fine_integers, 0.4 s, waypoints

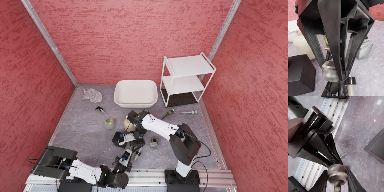R 130 -14 119, -46 37 -81, 87 39 -32, 34. L 113 -3 92, 86 -43 -26, -47 -87 -11, 9. Camera -110 -89 898, 64 1 -77, 1 -100 0
12964,-1374,11925,-14628,-20442,-449,3380,11295,-294,9207,22376,-6684,17661,915

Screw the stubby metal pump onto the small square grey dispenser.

13059,-1380,11743,-14623,-20440,-465,2452,11290,-271,9174,22374,-6673,17658,3238
